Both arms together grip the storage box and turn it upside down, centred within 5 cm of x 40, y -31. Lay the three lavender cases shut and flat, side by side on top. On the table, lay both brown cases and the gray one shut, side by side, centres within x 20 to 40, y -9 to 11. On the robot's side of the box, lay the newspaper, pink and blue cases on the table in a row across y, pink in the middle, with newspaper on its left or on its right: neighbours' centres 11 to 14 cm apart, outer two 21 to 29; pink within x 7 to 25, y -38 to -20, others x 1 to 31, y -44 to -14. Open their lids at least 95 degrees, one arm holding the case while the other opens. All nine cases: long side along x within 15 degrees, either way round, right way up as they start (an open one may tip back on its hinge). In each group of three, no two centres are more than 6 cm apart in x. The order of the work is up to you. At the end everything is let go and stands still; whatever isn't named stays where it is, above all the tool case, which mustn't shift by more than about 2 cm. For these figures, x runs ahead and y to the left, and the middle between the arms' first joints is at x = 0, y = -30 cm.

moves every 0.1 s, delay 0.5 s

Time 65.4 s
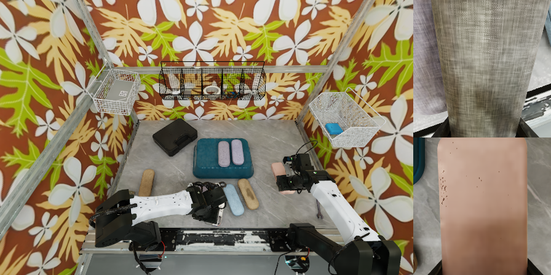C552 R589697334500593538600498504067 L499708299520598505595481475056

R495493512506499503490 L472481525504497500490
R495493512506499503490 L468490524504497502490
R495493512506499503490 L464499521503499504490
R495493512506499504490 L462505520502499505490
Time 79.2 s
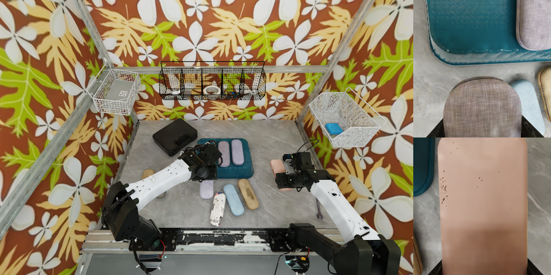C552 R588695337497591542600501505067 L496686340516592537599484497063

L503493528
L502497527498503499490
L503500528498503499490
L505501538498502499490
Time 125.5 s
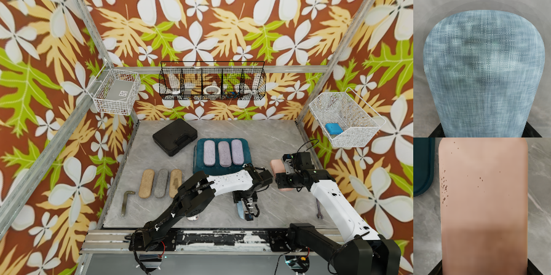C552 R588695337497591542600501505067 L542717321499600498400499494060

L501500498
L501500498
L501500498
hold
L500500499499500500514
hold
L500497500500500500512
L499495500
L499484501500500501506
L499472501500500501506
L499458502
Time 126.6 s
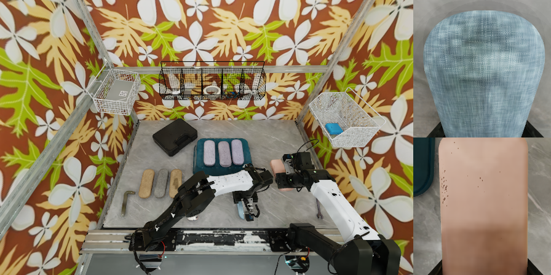C552 R588695337497591542600501505067 L542717321500600497400499494067

L498452501
L489457500499495501500
L481463498499491502500
L470470498499484502500
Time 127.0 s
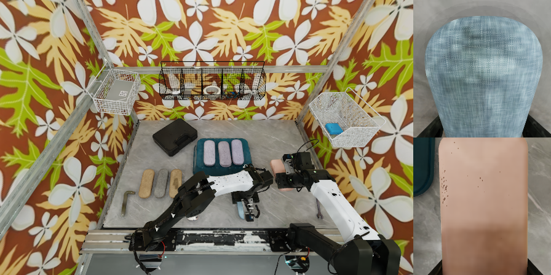C552 R588695337497591542600501505067 L542716321499600497400499494077

L464469499500478500500
L456471501500474499500
L454474505500471498500
L468480507501476497500
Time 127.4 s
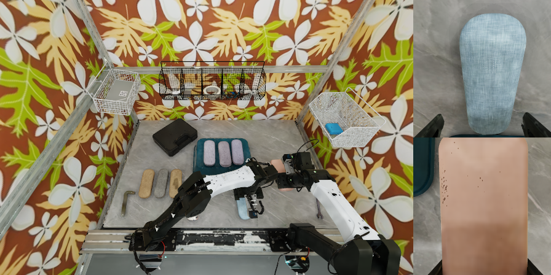C552 R588695337497591542600501505067 L544706321501600498400501494079

R487493495 L474484507501479496500
R474486491 L476486505502480495500
R465479487 L469487504501479496500
R477480491502503500490 L478485506502483495500
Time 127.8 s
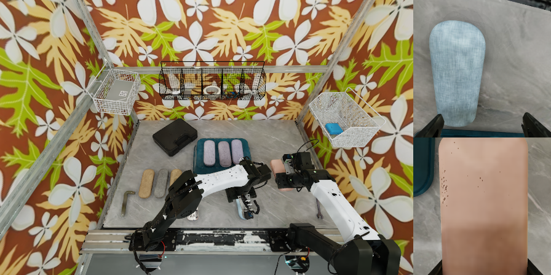C552 R588695337497591542600501505067 L532701319497600496403496478079

R479484490501506500490 L480484507502483494500
R476490486500507499490 L477486506502482495500
R466490484500505499490 L469488504501480496500
R478491490501506499490 L478487505502484496500
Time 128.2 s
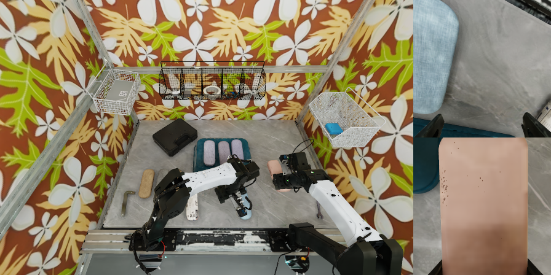C552 R582694336496591541600501509067 L521700319496600494409494460079

R480494492501508499490 L479486505502484496500
R477497491500509498490 L477488505502483496500
R467498487500506498490 L468489504501481497500
R477497492501507499490 L476488505501484496500
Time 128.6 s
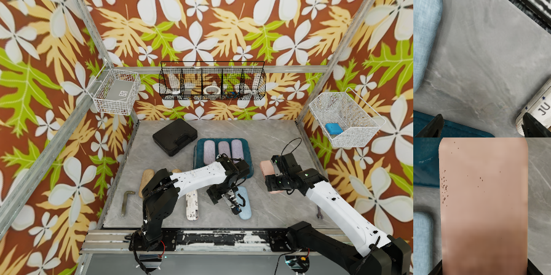C552 R573690333495591542599501510067 L514699320498600494414496449079

R479499493502508499490 L479488504502484496500
R476501493503508498490 L478490501501483496500
R467502490502506498490 L472491500501481497500
R476501494503506499490 L479490502502484496500
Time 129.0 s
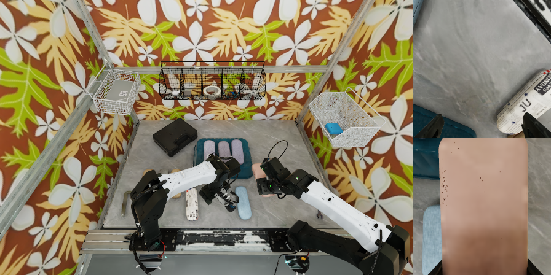C552 R561689328494591541599501511067 L504698320499600494423496436079

R477501496504507499490 L482490500502484496500
R474503496504507499490 L481492498501483496500
R464505493504505499490 L477493497501481496500
R473504497504505500490 L483492499501484496500
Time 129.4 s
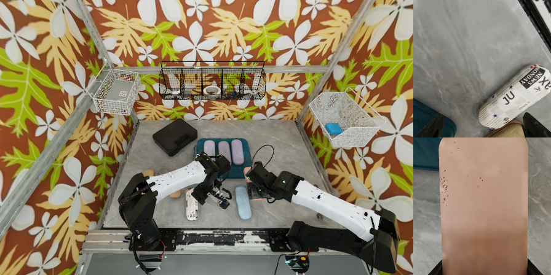C552 R550691323495592540599501510067 L496697320501600494433496426079

R474505497505505500490 L485492498502484496500
R472507497505505500490 L484493497501483496500
R464511494505504500490 L478494495501480497500
R473508497504503500490 L484493498501484497500
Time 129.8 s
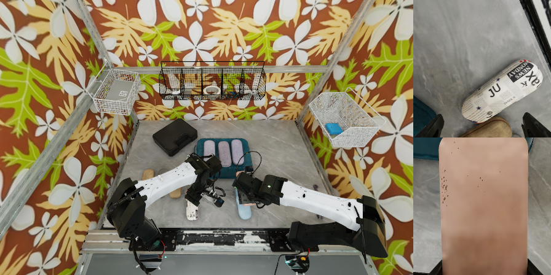C552 R542693320496592539600500509067 L490696319503600494442497419079

R475510498505504500490 L483493497501484497500
R473512498505504500490 L481495495501482497500
R467518494505503500490 L476495493500480497500
R476514497504502500490 L483494496501484497500
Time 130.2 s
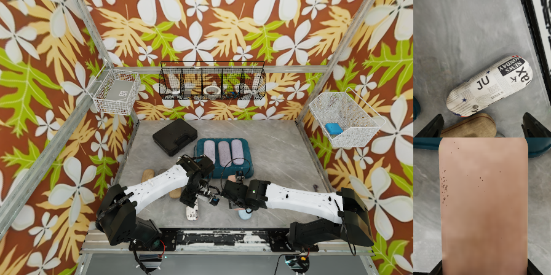C552 R532696317497592539600500508067 L484696318505600495454498411079

R480515499504503500490 L482494495500483497500
R482516501505503500490 L480496493500482498500
R481520499505502499490 L477496492500481498500
R488515499504501499490 L484494494500486498500
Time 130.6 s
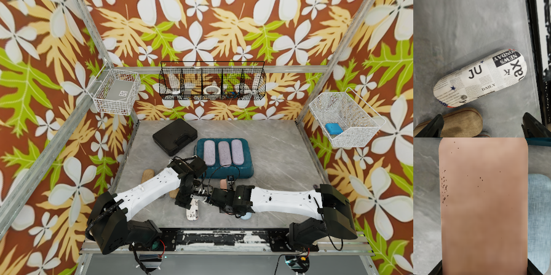C552 R521702313497592539600500507067 L477695316508600496469499405079

R493512502504502499490 L486495495500484497500
R495510504505502499490 L486497495500482497500
R497514504505501498490 L485497494500481497500
R500511503504501497490 L490495496501486497500
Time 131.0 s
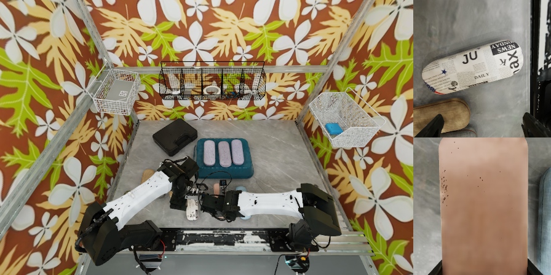C552 R514708311497592539600501506067 L471695315511599498483500401079

R503509503504501497490 L493496497501483496500
R505510503504501497490 L494498497501478495500
R507509503504500496490 L495498498501481496500
R509509503504500495490 L497497500503479495500
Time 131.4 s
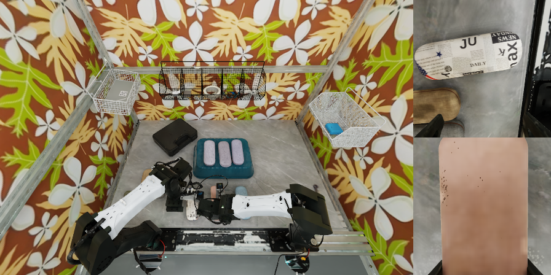C552 R510713310496592539600502505067 L466695313513599499497500400079

R510507502504500495490 L499497501504476494500
R509506502504500495490 L498498501504472492500
R510506502504500494490 L498497503505470491500
R510505503504500494490 L499497504505469491500
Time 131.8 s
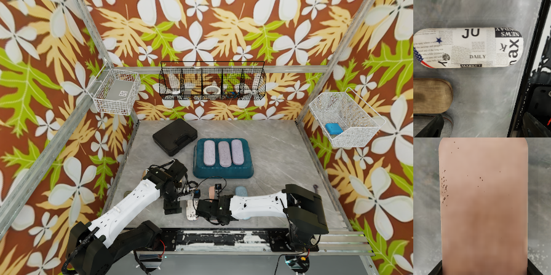C552 R508715310494592540600504505067 L464695311515599501511500401079

R510505503504500494490 L499497504505469491500
R510505503504500494490 L499497505505469492500
R510505502504500494490 L499497505505470492500
R510505503504500494490 L499497506505475494500
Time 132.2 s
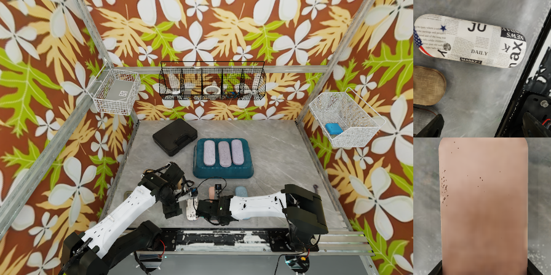C552 R508715310494592540600505505067 L462696309518598506530500405079

R509505502503500495490 L499496507505480495500
R509504502502500495490 L499496509505486497500
R509504501502500495490 L499495509505490498500
R509504501502500495490 L499496509505493499500
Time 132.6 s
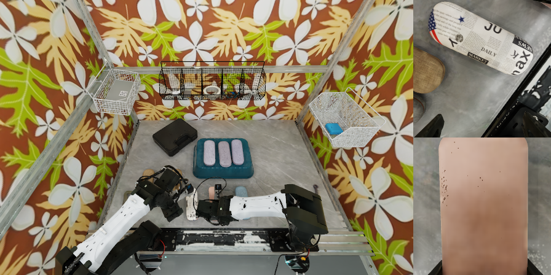C552 R508715310494591540600504505067 L461696308522597513554499416079

R509504501502500496490 L499496509505495499500
R509504501502500496490 L499496509505496499500
R509504501502500496490 L499495508505496499500
R507503502502500496490 L499495508505496499500
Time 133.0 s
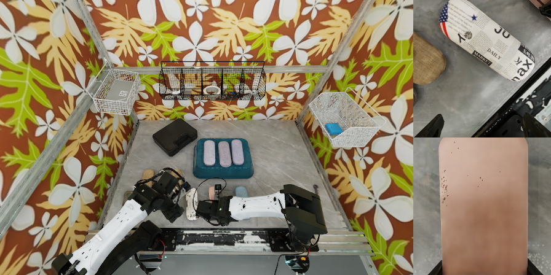C552 R508716311495591541600504505067 L461697307524596517566497425079

R507502502502500496490 L499495508505496499500
R506502501502500496490 L498495508505496499500
R506502501502500496490 L499495508505497499500
R506502501502500496490 L499495508505497499500
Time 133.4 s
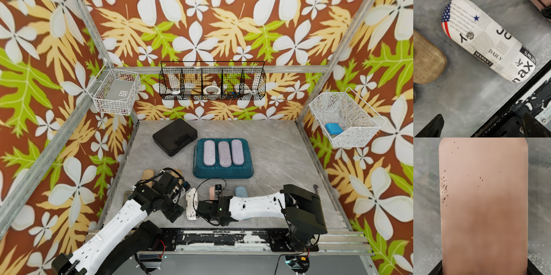C552 R509716311495591541600503505067 L461697307524596518568497427079

R506502501501500497490 L499495508505497500500
R506502500501500497490 L499496508505497500500
R506502500501500497490 L499495508505497499500
R506502500501500497490 L499495508505496499500
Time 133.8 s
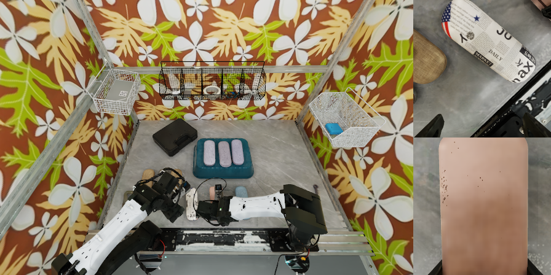C552 R509716311496591541600503505067 L461697307524596518569497427079

R506502500501500497490 L499495508505497499500
R506502500501500497490 L499495508505497499500
R506502500501500497490 L499495508505497499500
R505502500501500497490 L499496507505497499500
R504501500 L499496507505497499500
R502501500 L499495508505497499500
L499495508504497499500
L499495508504497499500
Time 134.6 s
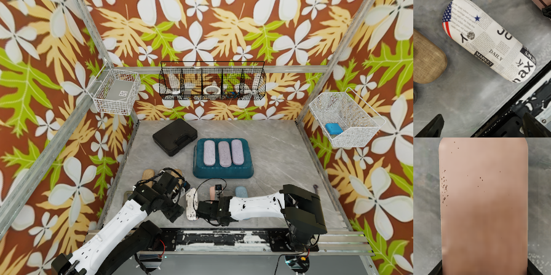C552 R509716311496591542600502505067 L461697307523596518569497427079

L500495508505497499500
L500494508505497499500
R500500500500500500514 L500494508505497499500
L499495508505497499500
